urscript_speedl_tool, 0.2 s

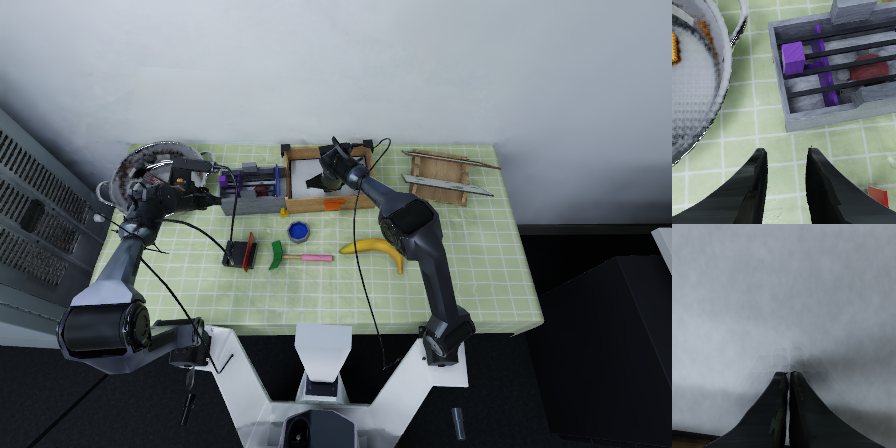R -1 878 581, -6 95 29, 97 0 22, 0. L -319 755 468, 7 83 56, 99 0 -12, 20. Camera 938, 2 89 46, 100 -2 0

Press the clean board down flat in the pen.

speedl(in_tool([-0.006, 0.000, 0.020, 0.00, 0.00, 0.00]), a=5) # right
rq_move(255) # right
speedl(in_tool([0.000, 0.000, 0.000, 0.00, 0.00, 0.00]), a=5) # left
rq_move(204) # left
